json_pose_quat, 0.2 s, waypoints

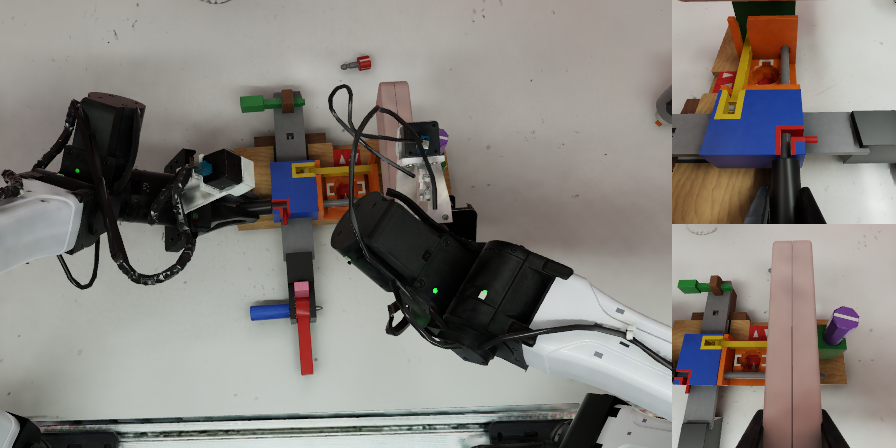R 245 -105 150, 69 4 -72, 6 -100 1, 31. L 277 64 53, 5 -86 -50, -100 -6 0, 17. Camera 0 0 854, 31 -5 -95, -3 -100 4
{"right": {"position": [0.245, -0.105, 0.150], "rotation": [0.007, -0.927, -0.031, -0.373], "gripper": 0.031}, "left": {"position": [0.277, 0.064, 0.053], "rotation": [0.342, 0.629, -0.595, 0.365], "gripper": 0.017}}

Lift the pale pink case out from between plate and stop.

{"right": {"position": [0.247, -0.105, 0.152], "rotation": [0.007, -0.925, -0.026, -0.380], "gripper": 0.000}, "left": {"rotation": [0.343, 0.629, -0.595, 0.364], "gripper": 0.000}}
